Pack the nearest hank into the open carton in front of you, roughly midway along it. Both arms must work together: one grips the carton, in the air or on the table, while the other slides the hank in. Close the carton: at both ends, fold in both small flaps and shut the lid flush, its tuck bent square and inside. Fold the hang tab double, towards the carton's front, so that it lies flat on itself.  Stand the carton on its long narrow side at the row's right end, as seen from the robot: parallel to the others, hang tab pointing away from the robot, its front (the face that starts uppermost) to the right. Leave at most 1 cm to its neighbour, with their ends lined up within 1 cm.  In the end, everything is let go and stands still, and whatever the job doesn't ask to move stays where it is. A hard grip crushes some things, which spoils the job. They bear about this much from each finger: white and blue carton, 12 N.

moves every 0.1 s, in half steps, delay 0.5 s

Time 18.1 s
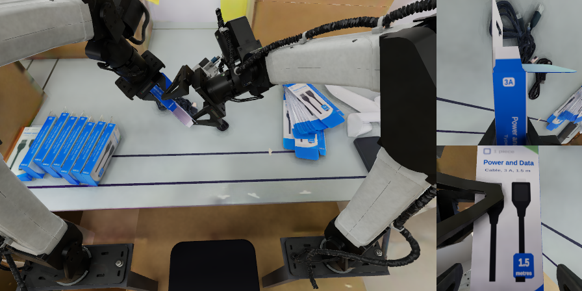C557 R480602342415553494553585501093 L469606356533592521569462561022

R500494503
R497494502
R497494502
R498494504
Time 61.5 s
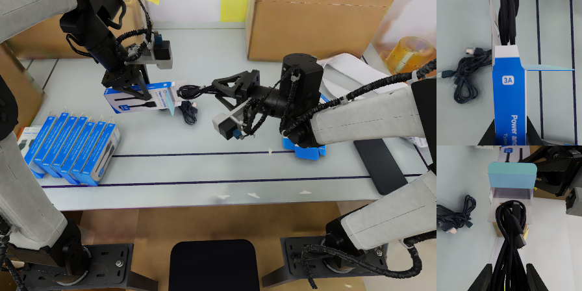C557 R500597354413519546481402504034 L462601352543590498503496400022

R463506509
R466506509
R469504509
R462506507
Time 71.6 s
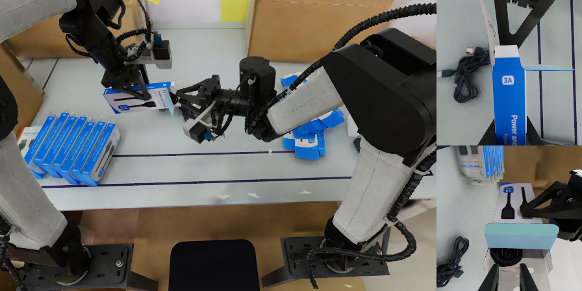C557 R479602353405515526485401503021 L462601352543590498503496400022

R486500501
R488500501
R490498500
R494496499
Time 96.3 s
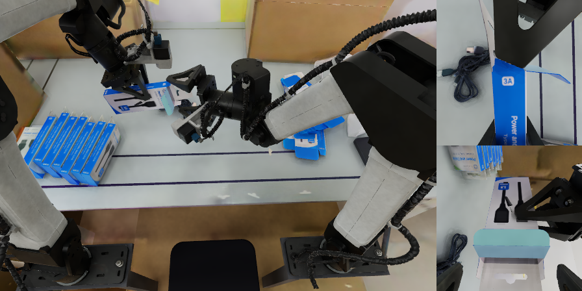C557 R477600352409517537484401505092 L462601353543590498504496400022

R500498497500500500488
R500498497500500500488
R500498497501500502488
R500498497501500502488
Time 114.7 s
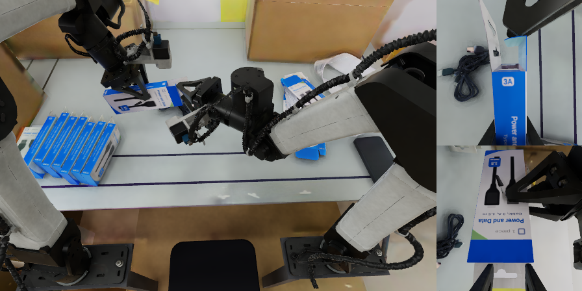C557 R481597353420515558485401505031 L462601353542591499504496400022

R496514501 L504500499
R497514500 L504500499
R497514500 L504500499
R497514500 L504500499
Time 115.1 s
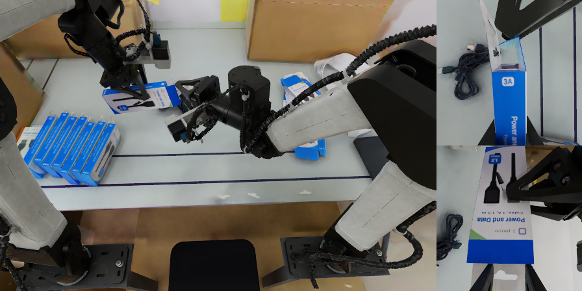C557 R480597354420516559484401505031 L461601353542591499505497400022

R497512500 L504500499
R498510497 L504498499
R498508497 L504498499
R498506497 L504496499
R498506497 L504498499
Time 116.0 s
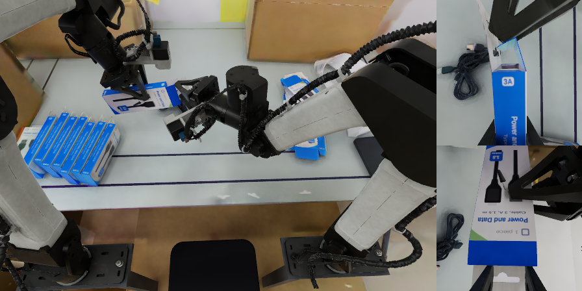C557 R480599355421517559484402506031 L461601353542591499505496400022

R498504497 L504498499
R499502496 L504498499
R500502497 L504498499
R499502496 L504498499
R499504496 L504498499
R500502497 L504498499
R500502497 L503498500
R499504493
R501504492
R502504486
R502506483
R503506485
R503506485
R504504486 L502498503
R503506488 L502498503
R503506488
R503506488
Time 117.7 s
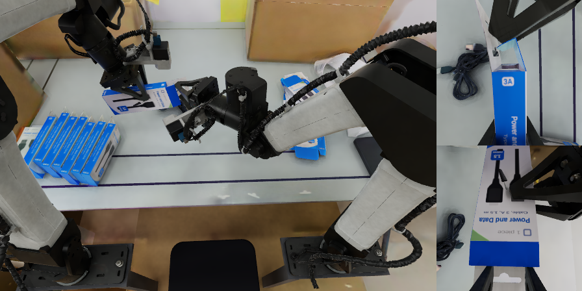C557 R480599355421516559484401506031 L461601352542591498505495400022

R503504488
R501504489
R500504490 L498500504
R498502494 L498500504
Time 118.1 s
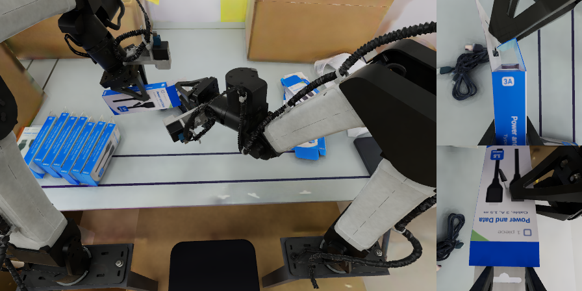C557 R480599354421516560484401506031 L461601352542591498505495400022

R498502494 L497500505
R498502494 L497500505
R496502495 L497500505
R498502497 L497500505
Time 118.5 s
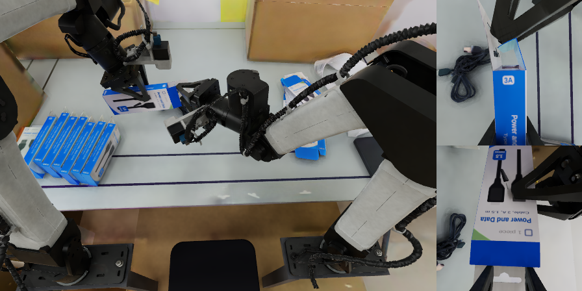C557 R481599354421516560485401506031 L462601352543590497504494400022

R498502497 L497500505
R498502497 L497500505
R498502497 L497500505
R498502497 L497500505
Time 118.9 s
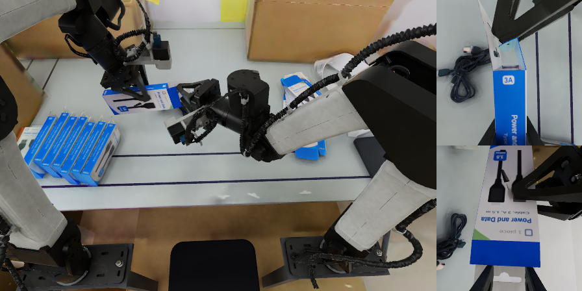C557 R481599353421517560484401507031 L462601352543590497504494400022

R498502497 L498500504
L498500504
L498500504
hold
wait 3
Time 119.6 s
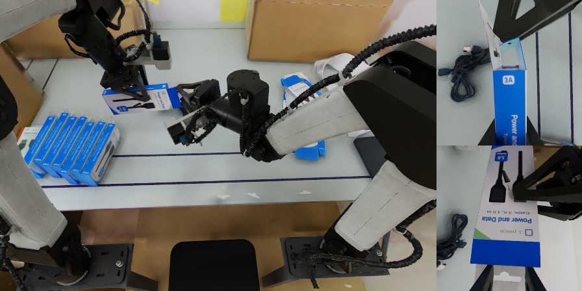C557 R481599353421517559484402507031 L462601352542591497504495400022

hold
hold
hold
L502498496
L501498494
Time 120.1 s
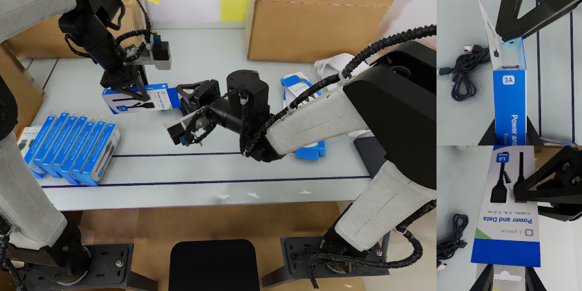C557 R481600353421517559484402507031 L461601352542591498504495400022

L502498493
R502496506 L500498490
R507494512501506502500 L501500489
R507494512501506502500 L501500489
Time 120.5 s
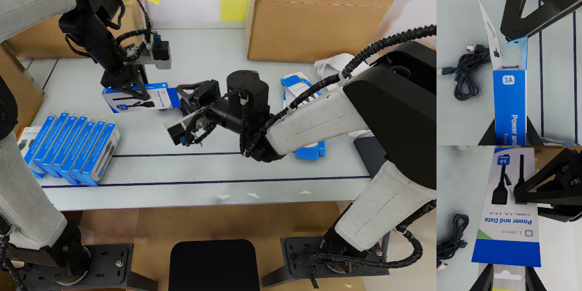C557 R481600353421518559483402507031 L461601353542591499504497400022

R507494512501506502500 L500500490
R507494509501506502500 L500498490
R507492505 L500500490
R507492502 L501500492
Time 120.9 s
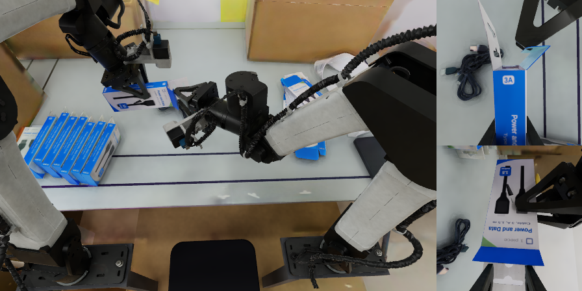C557 R480600351420518557483402507031 L461601354542591500505498400022

R507490499 L501498492
R507490499 L501500492
R506492501 L501500492
R505492503 L499500496
R507492505501506502500 L499500496
R505492503501506502500 L499500496
R505492503501506502500 L499500496
R507492505501506502500
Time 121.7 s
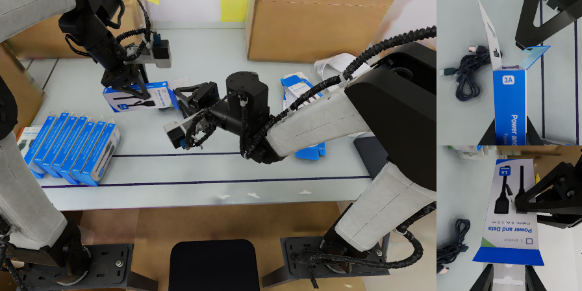C557 R480600351419518556483402507031 L462601353543590499505497400022

R505492506
R505494506
R505494506
R505494506
R504494505
R502494506
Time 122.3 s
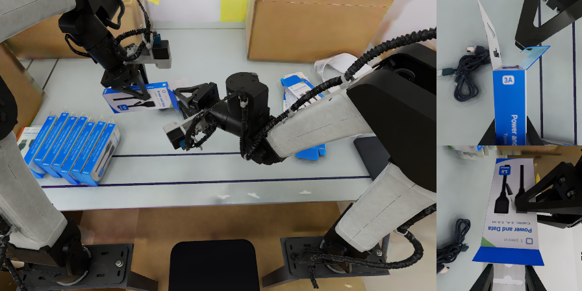C557 R480600350420518557483402507031 L462601353543590498505496400022

R502494506
R501494504
R501494504
R501496504
R501494504
R501496504
R501496504
R501494504
R501494504
R501496502
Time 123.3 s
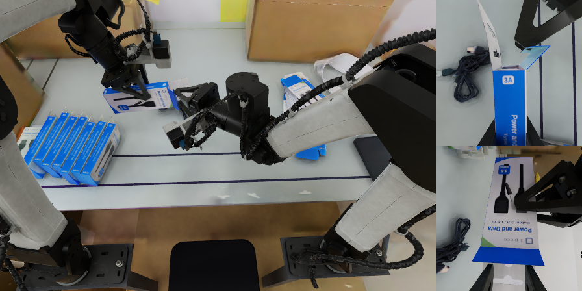C557 R480600351420518558483402507031 L462601353543590498505496400022

R500496503503500500540
R500496503503500500540
R500496503503500500529
R500496500503498500508 L491502505
R499496498503498500505 L489502506
L489502506
L489502506
L491502505
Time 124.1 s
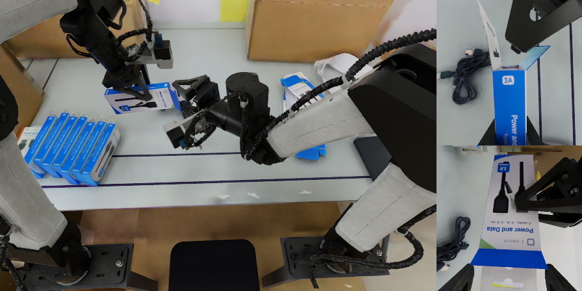C557 R480600351421518558483402507075 L463600352544590497503495400022

R496502501 L492502503
R491506502 L492502503
R492506503 L494502505
R492508503 L494502505
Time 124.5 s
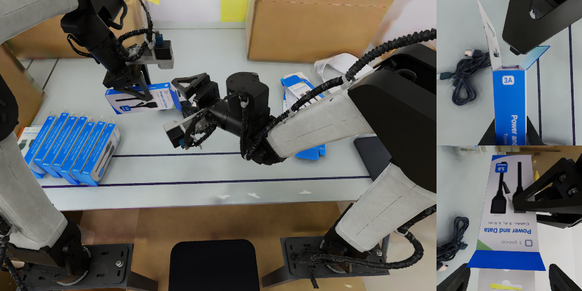C557 R480599351421517559484402507078 L463600352544590497503495400022

R495510504 L495502504
R495510504 L497502502
R495512504
R495512504
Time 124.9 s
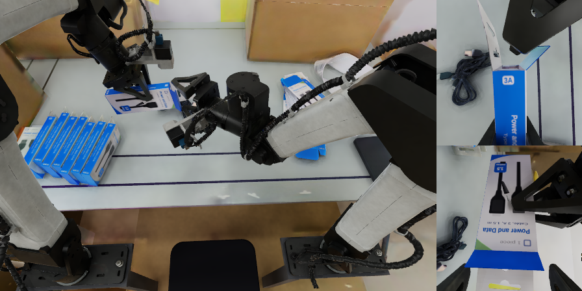C557 R480599351421516559484401506078 L463600352543590497503495400022

R494512502
R495510504
R497504502
R498500501
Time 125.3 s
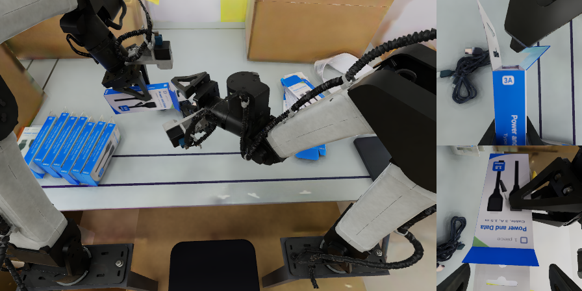C557 R480598351421516559484401505078 L462601352543590498504496400022

hold
hold
hold
hold
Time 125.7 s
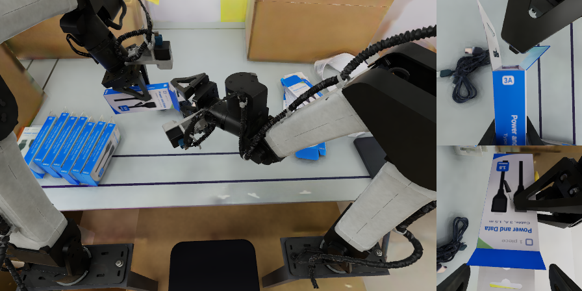C557 R480600352421517558483402506078 L462601352543590498504496400022

hold
R502502499497500500495
R502502499497500500495
R502502499497500500495
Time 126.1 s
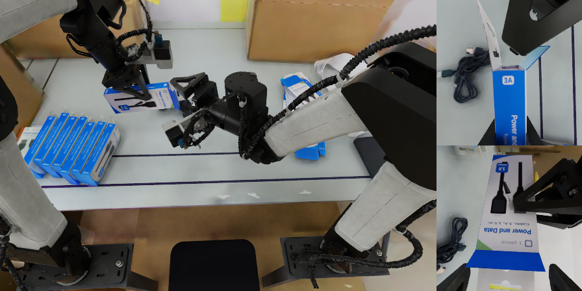C557 R479599352420517558484402506077 L462601352543590498504496400022

R500502500497500500495
R500502500499500498495
R500502500499500498495
hold
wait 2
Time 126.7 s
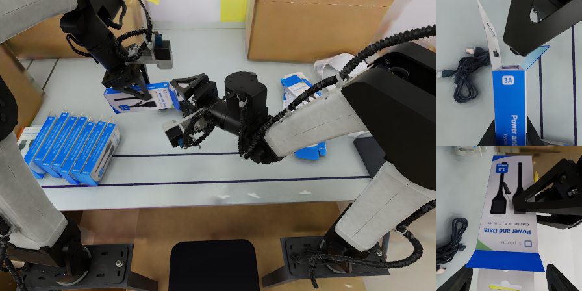C557 R479599352420517558484402506070 L462601352543590498504496400022

hold
hold
R500498500501500502495
R500498500501502502495
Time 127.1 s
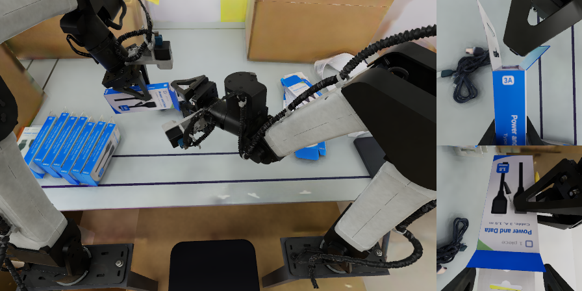C557 R479600352420518558483402506067 L462601352543590498504496400022

R500498500501500502495
R502498499
hold
hold
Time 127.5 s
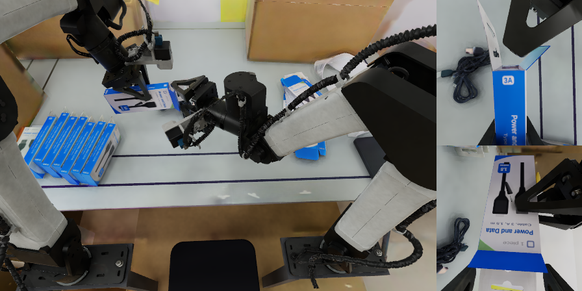C557 R479600352420518558483402507064 L462601352543590498504496400022

hold
hold
hold
hold
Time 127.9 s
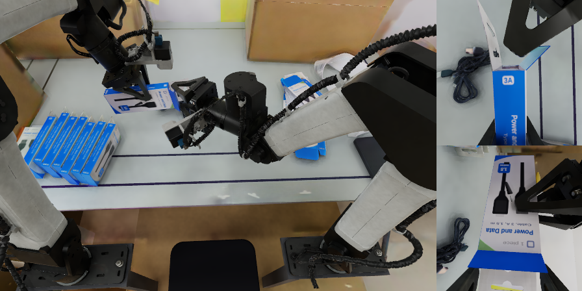C557 R479600352420518558483402507060 L462601352543590498504496400022

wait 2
R504498502
R507500505
R505500506
R506500508
R509500511
R508500514
R507500512
R503500510
R502500509
R502500509
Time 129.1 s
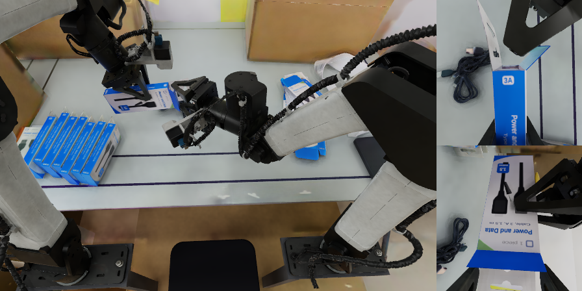C557 R480600352420517557483402506060 L462601352543590498504496400022

R502500509
R501502507
R497504502
R496504501
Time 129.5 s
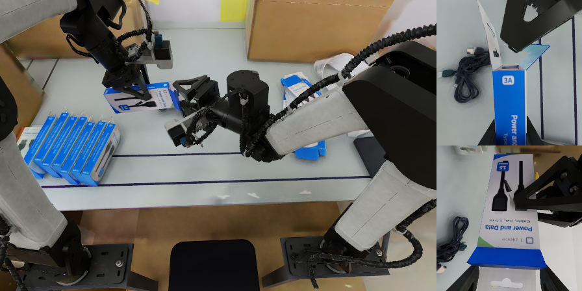C557 R480600352420517557484402506060 L462601353543590499504497400022

hold
hold
R499504498
R500506497
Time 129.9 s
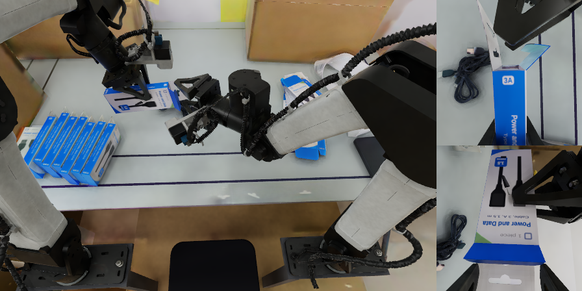C557 R481599353420516558484401506060 L462601353543590499504497400022

R500506497
R500506497
R500506497
R500506497498500497512
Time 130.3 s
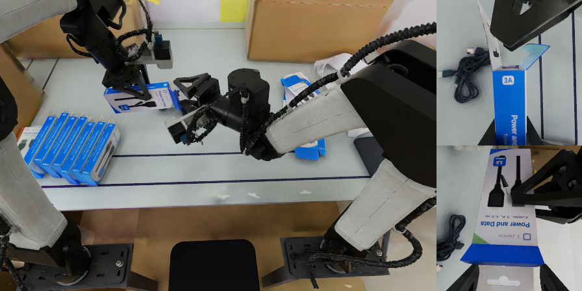C557 R480599354420516558484401505060 L462601353543590499504497400022

R500506497498500497512
R500504500499500498507
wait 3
R496498495
R494500489
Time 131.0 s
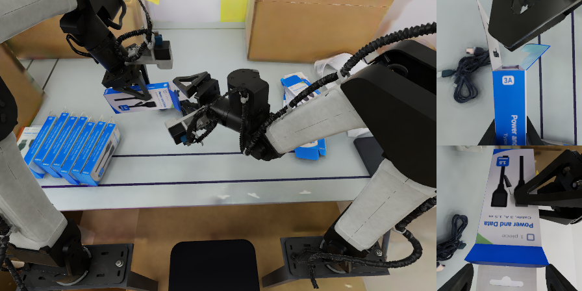C557 R481600353420518558483402506071 L462601352543590498504496400022

R492500486
R492500486
R495500491
R502500496
R506500501
R506500501
R506500501
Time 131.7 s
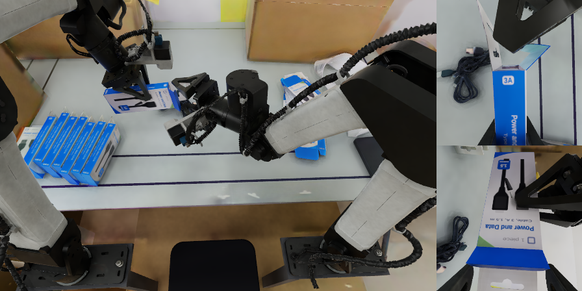C557 R479600352419518556483402506071 L462601352543590498504496400022

R504500499
R504500499
R503500498
R504500499
R503500498
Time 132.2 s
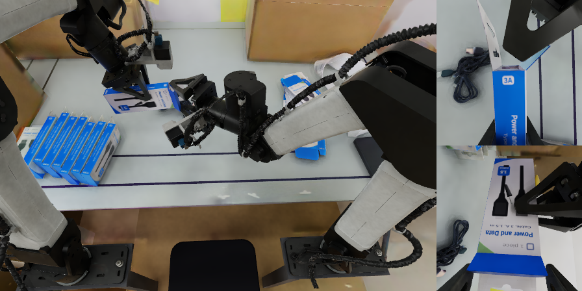C557 R479600352419518557483402506071 L462601352543590498504496400022

R502498496
R502496499
R500496500
R500494500
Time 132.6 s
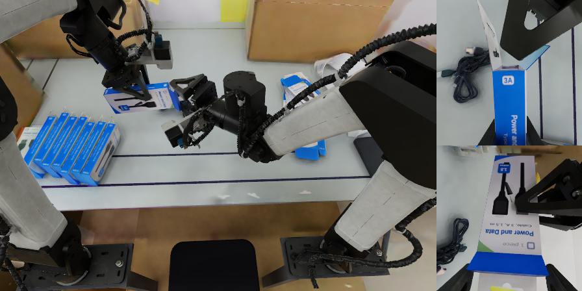C557 R479600352420518558482402506071 L462601352543590498504496400022

R500496500
hold
hold
R500498500498500501495
